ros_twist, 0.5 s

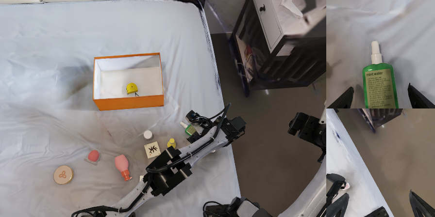R 220 -409 316, 41 -23 -88, -49 -87 0, 92. L 320 -130 22, 41 33 -85, 64 -77 0, 79. Camera 49 26 954, 39 -3 -92, -7 -100 0

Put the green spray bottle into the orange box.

right_twist: {linear: {x: 0.000, y: 0.000, z: 0.000}, angular: {x: 0.00, y: 0.00, z: 0.00}}
right_gripper: {position: 0.092}
left_twist: {linear: {x: -0.004, y: 0.006, z: -0.013}, angular: {x: 0.00, y: 0.00, z: 0.00}}
left_gripper: {position: 0.076}
